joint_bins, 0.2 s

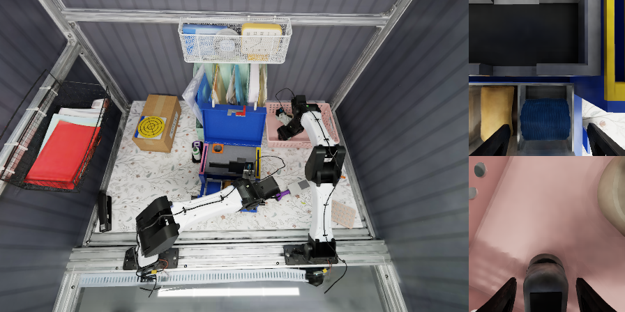R joints 1 147 135 -67 -6 -28, 539 -282 24, 18 11 -98, 48 -87 -1, 61. L joints -67 115 91 -53 -25 -57, 239 -63 84, 45 -3 -89, -9 -100 -2, 81. Camera 1 1 850, 46 -2 -89, -3 -100 1

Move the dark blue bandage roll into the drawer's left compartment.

128 128 128 128 128 128 170 129 129 125 133 128 129 223
